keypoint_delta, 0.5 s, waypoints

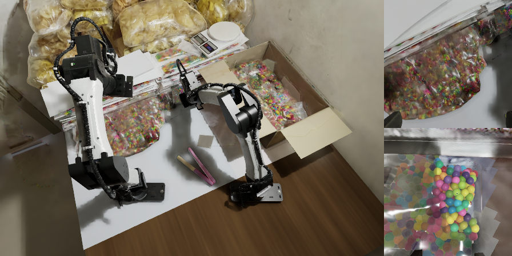R -33 881 651, -24 83 51, 90 0 44, 41. L -264 590 474, 0 89 46, 100 1 -1, 94. Camera 896, -1 88 48, 100 1 0

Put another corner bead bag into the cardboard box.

R500500500514500507486500493 L500500500
